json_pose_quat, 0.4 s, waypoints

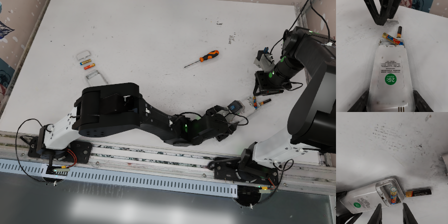R 258 -339 60, -3 13 -99, 23 -96 -14, 26. L 178 -255 13, 57 -70 -44, -78 -62 -1, 55. Camera -114 -67 719, 38 4 -93, 11 -99 0
{"right": {"position": [0.258, -0.339, 0.060], "rotation": [0.068, -0.991, -0.115, 0.007], "gripper": 0.026}, "left": {"position": [0.178, -0.255, 0.013], "rotation": [0.227, 0.763, -0.369, 0.481], "gripper": 0.055}}

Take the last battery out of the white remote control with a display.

{"right": {"position": [0.254, -0.338, 0.041], "rotation": [0.071, -0.990, -0.124, 0.016], "gripper": 0.021}, "left": {"position": [0.178, -0.255, 0.012], "gripper": 0.044}}
